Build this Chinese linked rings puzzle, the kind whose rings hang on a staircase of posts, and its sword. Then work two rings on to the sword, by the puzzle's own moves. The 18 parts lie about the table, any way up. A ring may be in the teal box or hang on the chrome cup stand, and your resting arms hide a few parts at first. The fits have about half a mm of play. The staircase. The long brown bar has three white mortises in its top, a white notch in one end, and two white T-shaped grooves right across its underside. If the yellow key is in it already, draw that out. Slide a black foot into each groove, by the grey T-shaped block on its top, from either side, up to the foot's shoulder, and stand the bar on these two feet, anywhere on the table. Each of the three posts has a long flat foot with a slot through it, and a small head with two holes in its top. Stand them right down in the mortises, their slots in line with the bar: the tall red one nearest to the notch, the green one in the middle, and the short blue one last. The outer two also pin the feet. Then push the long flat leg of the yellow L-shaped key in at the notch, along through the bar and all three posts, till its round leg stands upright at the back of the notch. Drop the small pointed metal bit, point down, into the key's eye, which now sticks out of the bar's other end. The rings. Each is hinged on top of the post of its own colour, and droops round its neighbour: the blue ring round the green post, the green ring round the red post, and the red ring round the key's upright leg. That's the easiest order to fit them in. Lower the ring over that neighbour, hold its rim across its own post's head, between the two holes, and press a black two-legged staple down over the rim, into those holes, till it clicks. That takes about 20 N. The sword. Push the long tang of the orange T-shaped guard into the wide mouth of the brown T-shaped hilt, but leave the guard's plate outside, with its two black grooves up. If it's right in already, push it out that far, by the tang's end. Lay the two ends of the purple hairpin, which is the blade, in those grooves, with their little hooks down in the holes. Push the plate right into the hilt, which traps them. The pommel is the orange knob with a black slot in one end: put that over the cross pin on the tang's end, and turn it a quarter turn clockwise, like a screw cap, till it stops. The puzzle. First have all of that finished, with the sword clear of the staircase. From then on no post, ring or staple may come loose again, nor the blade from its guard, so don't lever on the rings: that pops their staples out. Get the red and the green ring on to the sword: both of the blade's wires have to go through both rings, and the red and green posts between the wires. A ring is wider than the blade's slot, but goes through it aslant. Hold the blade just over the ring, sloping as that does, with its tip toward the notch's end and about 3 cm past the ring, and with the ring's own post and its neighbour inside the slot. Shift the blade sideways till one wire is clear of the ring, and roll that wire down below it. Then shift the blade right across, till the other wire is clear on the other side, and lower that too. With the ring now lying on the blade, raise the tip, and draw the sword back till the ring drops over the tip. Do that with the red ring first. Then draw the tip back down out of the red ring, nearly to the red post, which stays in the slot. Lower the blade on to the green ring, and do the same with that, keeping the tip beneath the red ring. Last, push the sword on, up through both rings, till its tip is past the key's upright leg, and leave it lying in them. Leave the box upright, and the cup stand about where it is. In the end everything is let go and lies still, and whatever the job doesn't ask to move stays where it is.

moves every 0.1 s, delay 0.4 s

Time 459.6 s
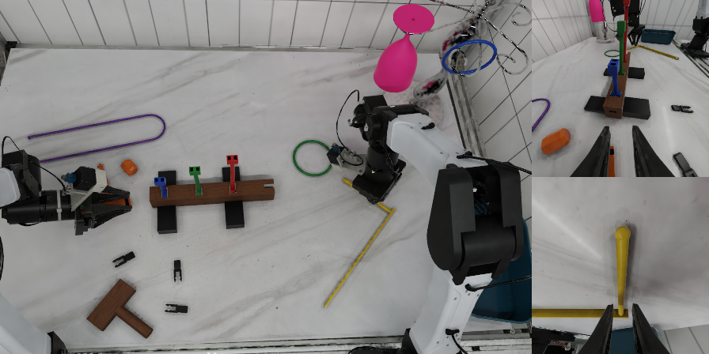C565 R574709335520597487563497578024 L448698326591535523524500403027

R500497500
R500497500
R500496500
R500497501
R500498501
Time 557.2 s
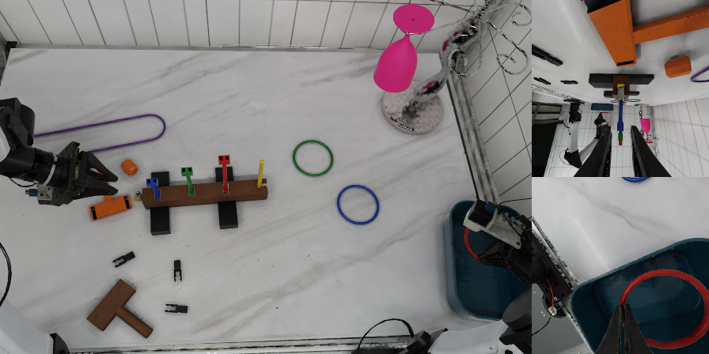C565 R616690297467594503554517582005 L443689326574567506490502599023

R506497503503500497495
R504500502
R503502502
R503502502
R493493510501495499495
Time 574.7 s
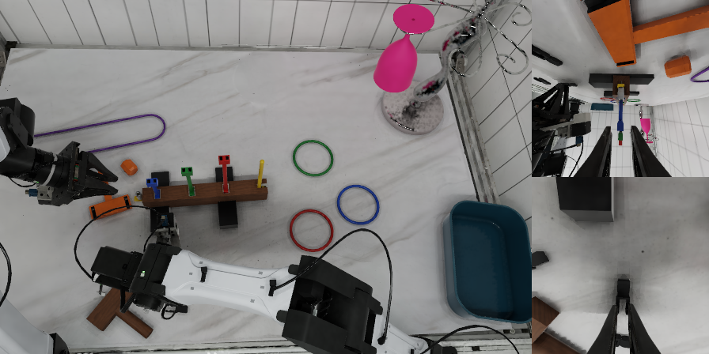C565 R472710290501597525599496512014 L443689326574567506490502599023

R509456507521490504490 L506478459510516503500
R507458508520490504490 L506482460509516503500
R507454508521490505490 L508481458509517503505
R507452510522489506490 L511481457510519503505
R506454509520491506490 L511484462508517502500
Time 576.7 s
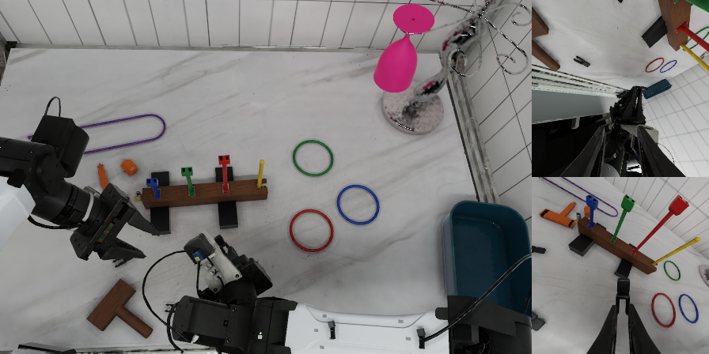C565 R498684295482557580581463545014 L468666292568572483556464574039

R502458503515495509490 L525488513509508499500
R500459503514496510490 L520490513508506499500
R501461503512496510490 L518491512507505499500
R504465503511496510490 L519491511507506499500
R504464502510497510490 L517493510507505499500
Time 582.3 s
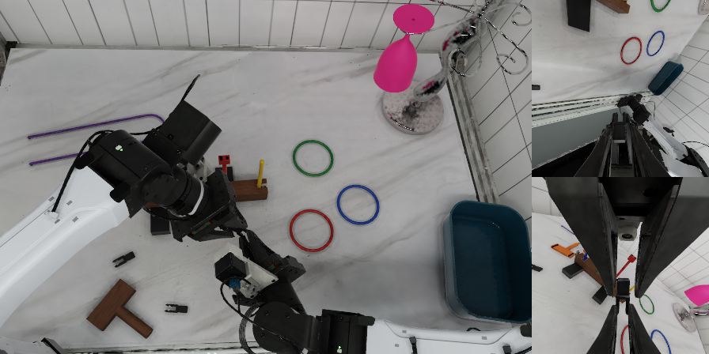C565 R505666298461522589574450545014 L500663298559580489577449538017

hold
hold
hold
hold
R500499500500500500518
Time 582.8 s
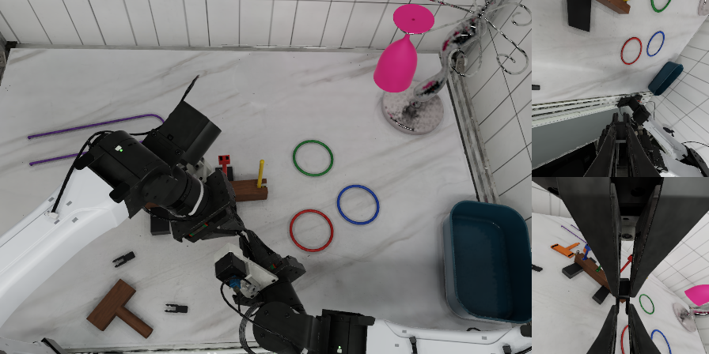C565 R505666298461523589574450545014 L500664298559580489577449538012

R500499500500500500518
R500499500500500500515
hold
hold
hold
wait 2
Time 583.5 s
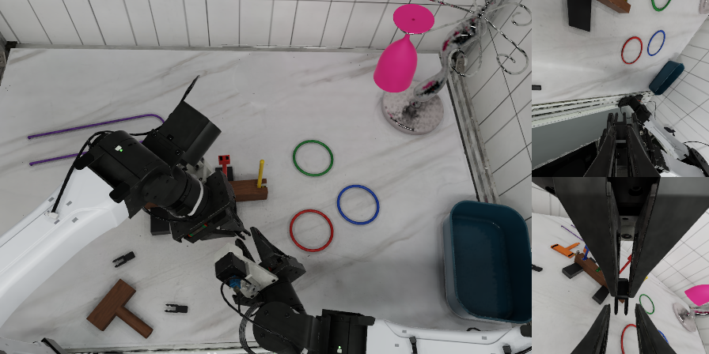C565 R505666298461523589574450545031 L500664298558580489577449537012

R503497492
R506496486
R508495483
R507498487
R508501490
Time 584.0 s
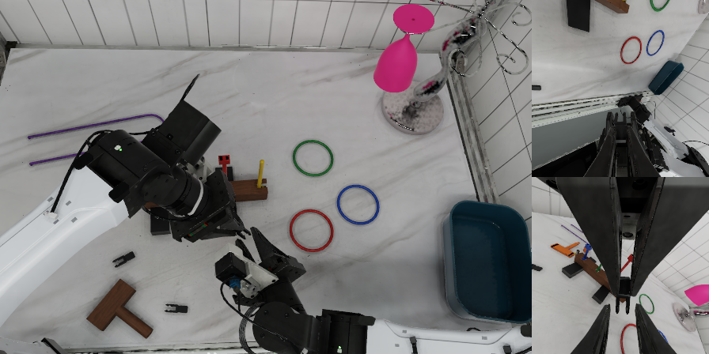C565 R505666297461523589574450545031 L500663298559580489577449537012

R509502491500503498500
R508501490
R508499491
R507499492
R507499492
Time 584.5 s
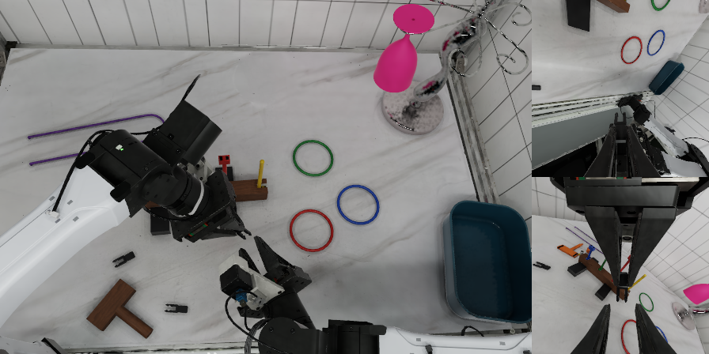C565 R506664293459523588573450547031 L500663298558580488577449537012

R506498492
R505497495
R504497498501503501500
R503497499501503501500
R502496499
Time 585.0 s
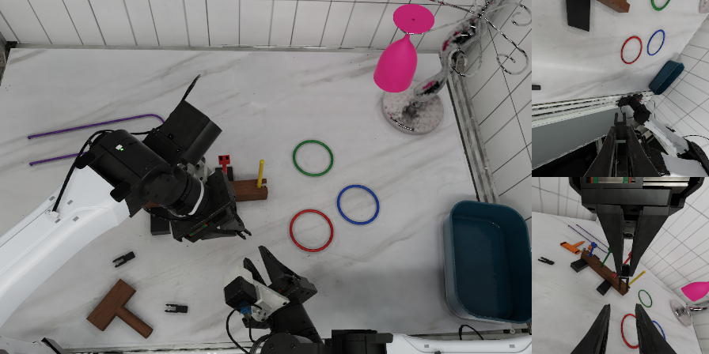C565 R508664289459523588572449547031 L500663298559580488577449537012

R501496499
R501496499
R500496500
R500497500
R499498500
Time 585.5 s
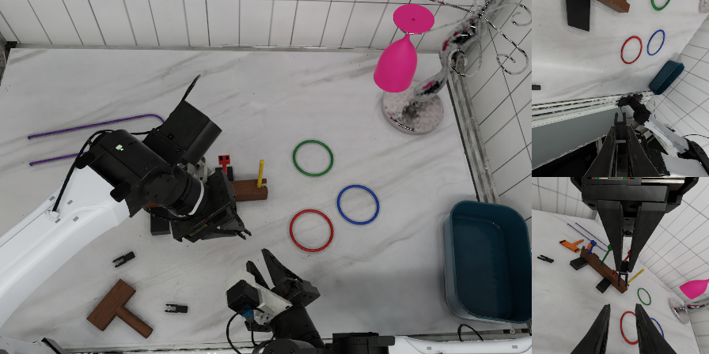C565 R509665288460524589572449546031 L500663298559580488577449537012

hold
hold
hold
hold
hold
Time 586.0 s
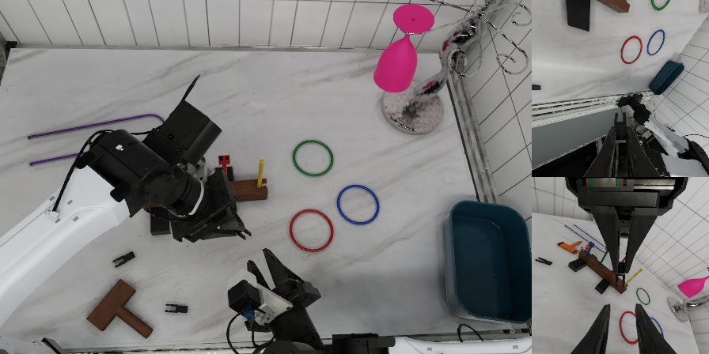C565 R510663288462522590574450544031 L500663298559580488577449537012

hold
hold
hold
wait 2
R511508506497498501500 L488502507503501504490
R523516512494497503500 L475503513506502508490
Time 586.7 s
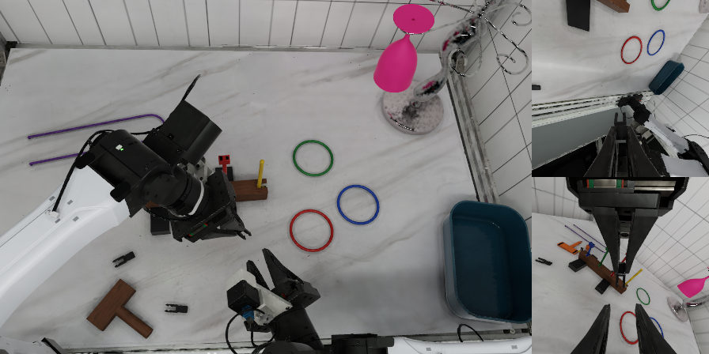C565 R509664288462522590574449544031 L500663298559580488577449537012

R531522516491496503500 L466505516508503512490
R533525517490495504500 L458508518509505515490
R529527515489493503500 L456510516510506517490
R527532513489492502500 L455511515509507518490
R527533512489491501495 L454511514509507519490
R525534510489489501495 L454510515510507519490
R523533509489488501500 L454510515509507519490
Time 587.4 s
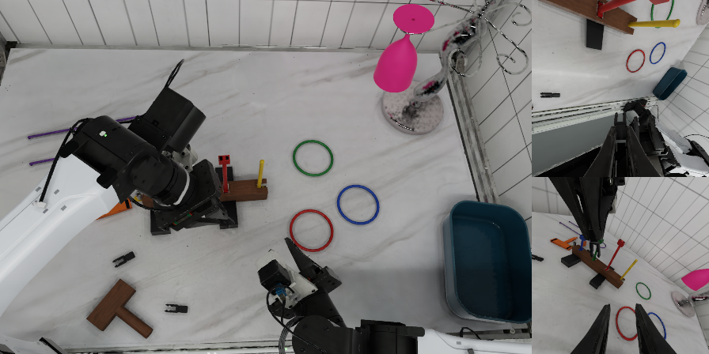C565 R520668294461527588577458547031 L492663304552585494581453533012

R521533507488487501500 L454509516509508519490
R520534506488486501500 L453508517510508519490
R518534505488485502500 L454508516510508518490
R517535503488484502493 L454508516509507519490
R515532502488483504493 L453508515509507519490
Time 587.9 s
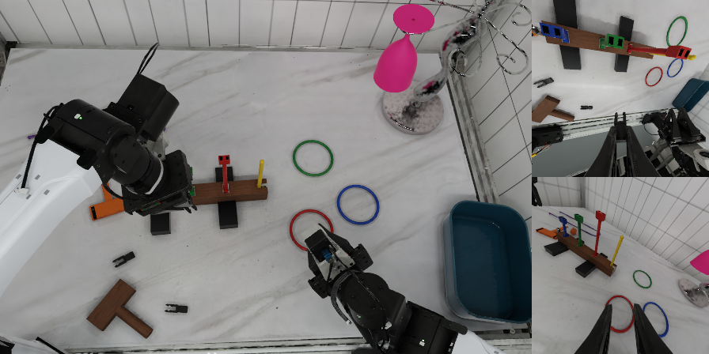C565 R535676304459535584580469551027 L476665310535593501591465525012

R512529502489482505500 L453508514509507519490
R512527503491482506500 L452508514509507519490
R510522504494482507500 L453507514509507519490
R508515505497483507500 L457504514510507518490
R501504503501484506500 L466501511509506514490
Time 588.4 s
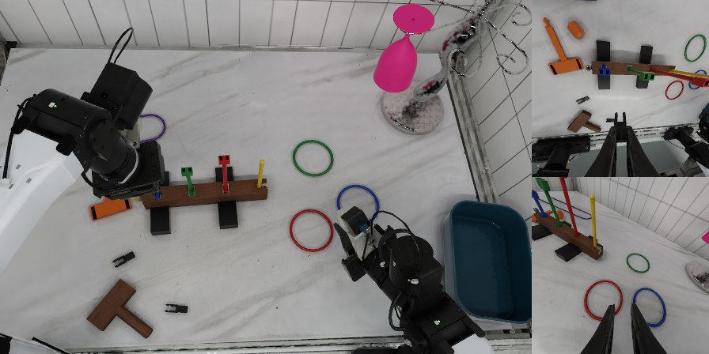C565 R550687312458547578581480556021 L462667317519598510597480516012

R499496506504485506500 L477499506507505510490
R500491508507487505500 L485497502505504507490
R503496507504490504500 L489497499503502505490
R502498504503491503500 L490498498502501505490
R501497502503492503500 L491498497502501504490
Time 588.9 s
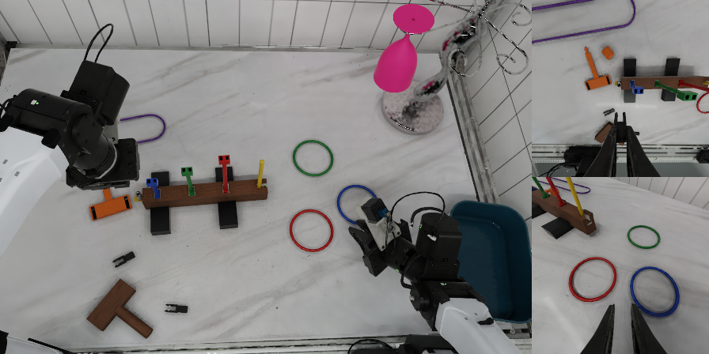C565 R559700314450558564577496564021 L448670323503599516599495510012

R501498501503493503500 L491498497502501504490
R500499500502493504500 L492498497502501503490
R500500500501494504500 L494498498
R501500501501494504500 L497500500
R499498499501495503500
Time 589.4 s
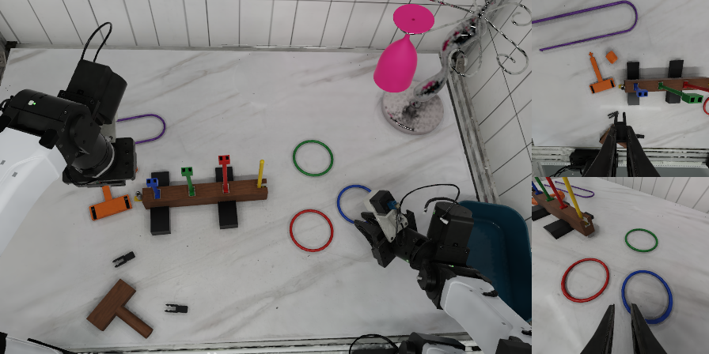C565 R563701318445557561573498568021 L447669324501598518600498507012

R497498497501495503500
R494497495501495503500
R494498494501496504500
R495498494501496504500
R495498494501496504500
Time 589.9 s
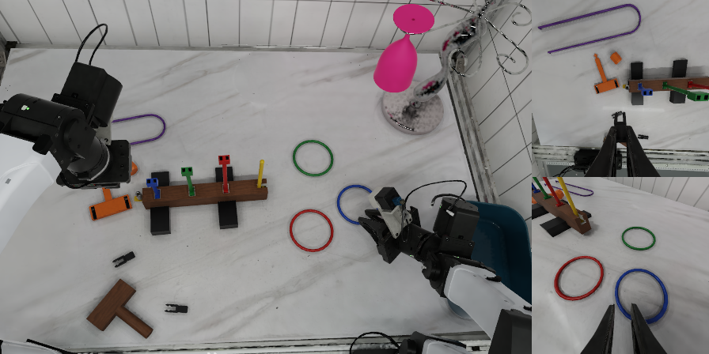C565 R565702320444557560572499569021 L445669323498598520600500506012

R496499495500497503500
R496501495499498502500
R497502496
R499502497
R499502498
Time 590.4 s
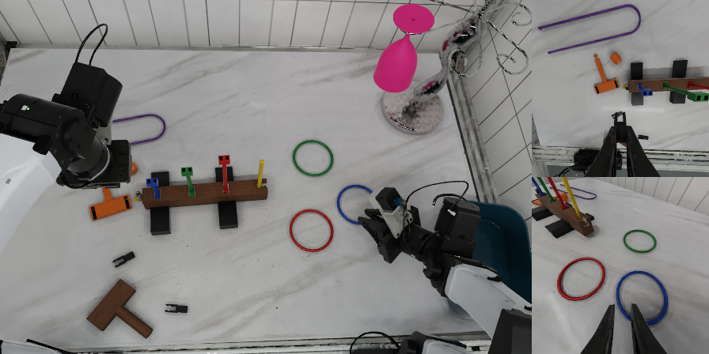C565 R564701320441555560571499571021 L445669323498598520600500506012

R500502498
R500502499
R500502499
hold
hold
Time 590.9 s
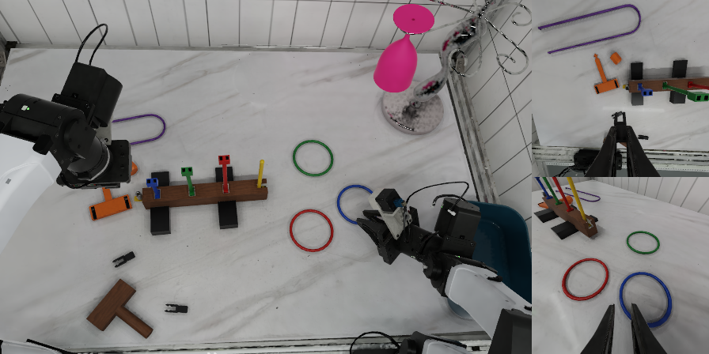C565 R564701319439554558569500572021 L445669323498598520600500506012

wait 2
R497507504
R493513508
R494513509
R495510512
R497505515505502499500
R496506515505502499500
R497506513504502499500
R499501512504502499500
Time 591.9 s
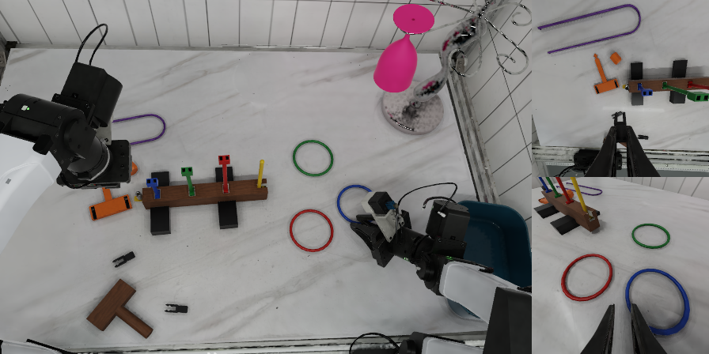C565 R561706319438556555569504573021 L445669323498598520600500506012

R499498513505502498500
R497498513506502498500
R495500512506501498500
R496501511505502499500
R499499510505502499500
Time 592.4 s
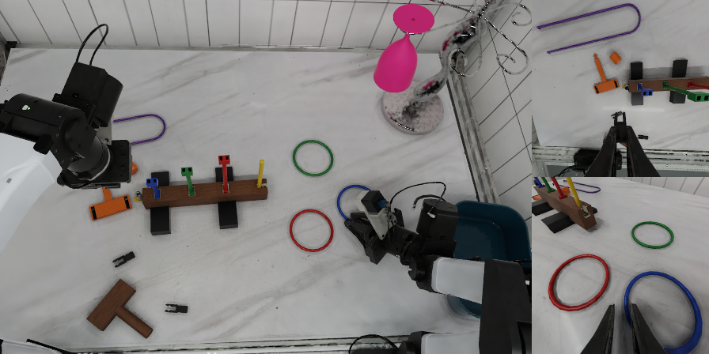C565 R559709321438555557569502573021 L445669323499598520600500506012

R501497509504502499500
R501496508503502499500
R501497506502502499500
R501498506
R501497506
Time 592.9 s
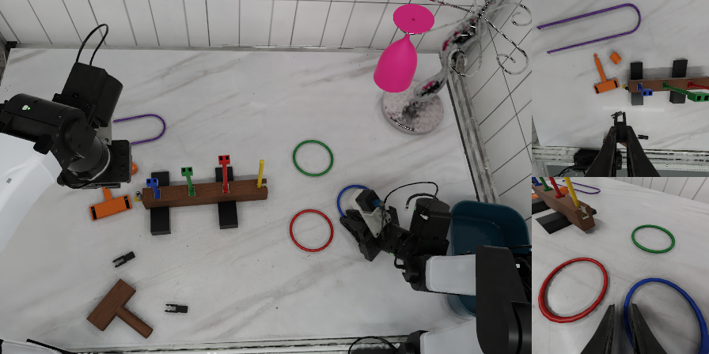C565 R558710323439553558569499573021 L445669323499598520600500506012

R501498505
R501498503
R500499503
R500499502
hold
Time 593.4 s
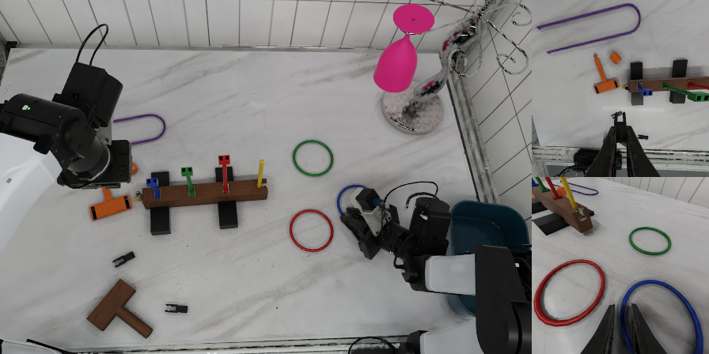C565 R558710324440553560569498572021 L445669323499598520600500506012

hold
R500502501
R500505501498500500500
R500507501
R500507501497500501500
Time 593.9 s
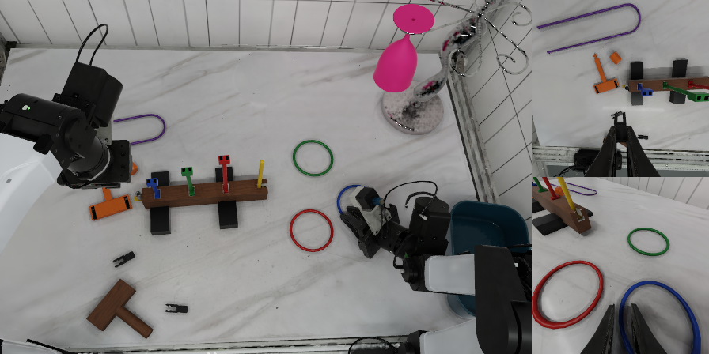C565 R558710325440553560570497571021 L445669323499598520600500506012

R500505500
R500502500
hold
hold
R500501499499499500479
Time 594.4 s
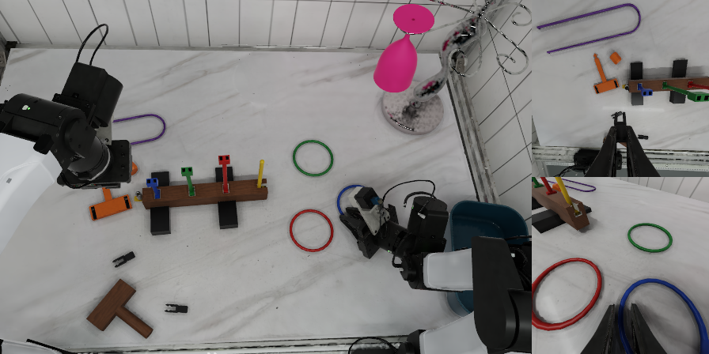C565 R558712325440554559570499571021 L445669323499598520600500506012

R500501499499499500479
R500501499499500500493
R500503496498500500494
R500502496499500500494
R500502497499500500494
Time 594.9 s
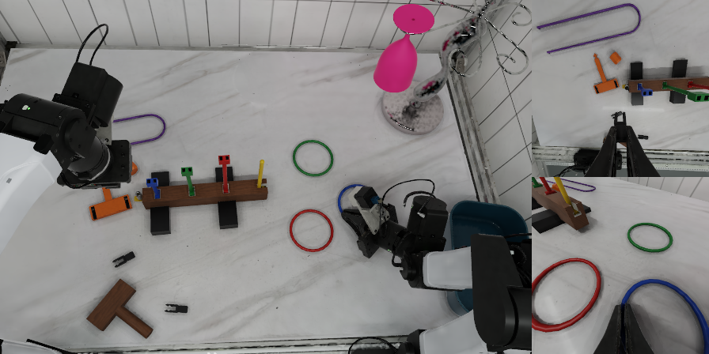C565 R558712326440554559570499571007 L445669323499598520600500506012

R500501497
R500501497
R500501497
R499501497
R499502497
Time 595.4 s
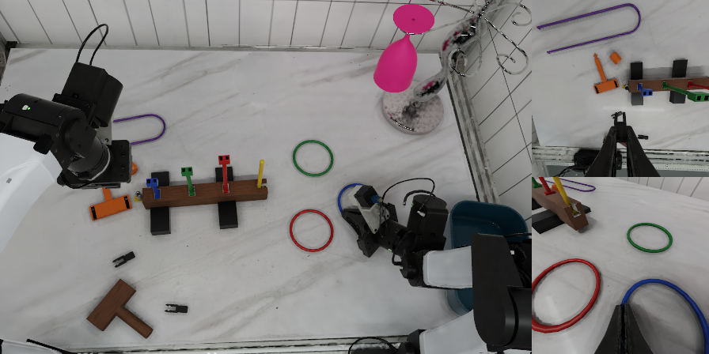C565 R558712326440554559570500571006 L445669323499598520600500506012

R500501498
R500501498
R500501498
R499501498
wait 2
R500486499
R500470500
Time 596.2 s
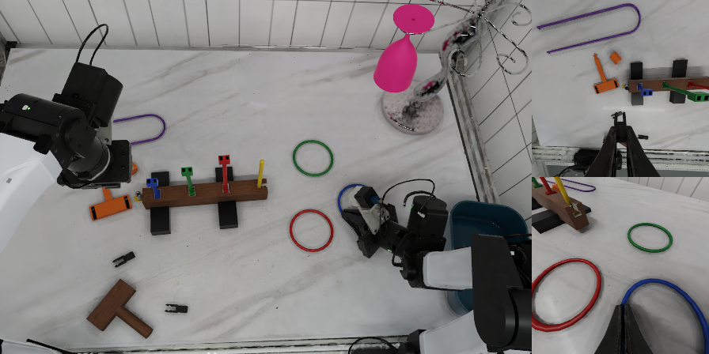C565 R558712325440554559570499571006 L445669323499598520600500506012

R497454502501499500494
R494444506503498500494
R488443505501497501494
R483445502499496501494
R478446500497496502494
R476446501498496501494
